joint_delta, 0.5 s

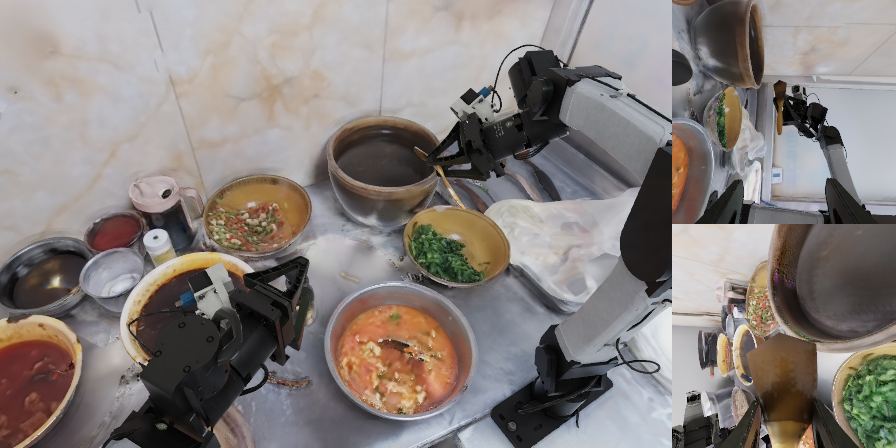R joints -23 86 75 -58 -51 9, 343 -350 220, 51 62 -59, -13 -62 -77, 37. L joints -56 87 40 45 6 -92, 240 -46 236, 47 -88 -2, 4 -1 100, 59. Camera -74 84 710, 58 -34 -74, -50 -87 0

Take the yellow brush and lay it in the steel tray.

R435611658393645272463 L503493497499496497501
